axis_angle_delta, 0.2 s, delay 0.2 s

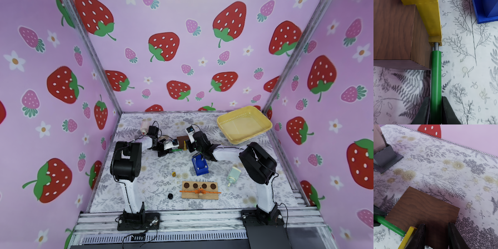R 425 43 89, 72 44 -54, 52 -85 0, 28. L 387 164 28, 19 -58 -79, -98 -13 -14, 13. Camera -128 76 911, 64 -2 -77, -3 -100 0

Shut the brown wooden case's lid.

right position: -0.1 0.0 -0.2; rotation: -0.69 0.72 -0.05 1.4; gripper: 2.8
left position: 0.2 -0.6 0.0; rotation: -0.74 0.06 -0.67 0.6; gripper: 0.0
